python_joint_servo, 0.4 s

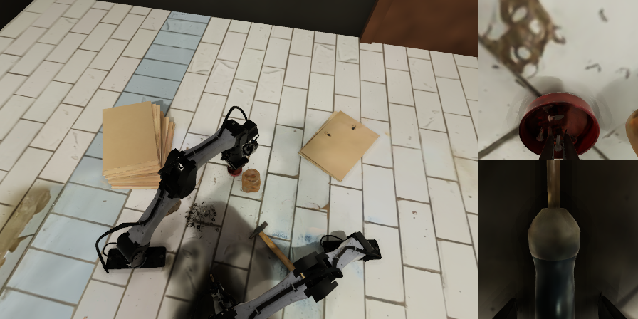R joints 116 146 127 -73 10 95, -189 67 15, 15 5 -99, 37 -93 1, 60. L joints -45 149 136 -79 1 8, 347 29 30, -1 0 -100, -80 -60 1, 6. Camera -185 41 991, 51 -3 -86, -4 -100 1
right.servo_j([2.030, 2.543, 2.209, -1.270, 0.172, 1.656])
right.gripper.move(0.060)
left.servo_j([-0.790, 2.594, 2.377, -1.373, 0.015, 0.140])
left.gripper.move(0.006)

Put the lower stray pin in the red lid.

right.servo_j([2.030, 2.536, 2.197, -1.260, 0.174, 1.656])
right.gripper.move(0.000)
left.servo_j([-0.790, 2.595, 2.400, -1.392, 0.015, 0.140])
left.gripper.move(0.018)
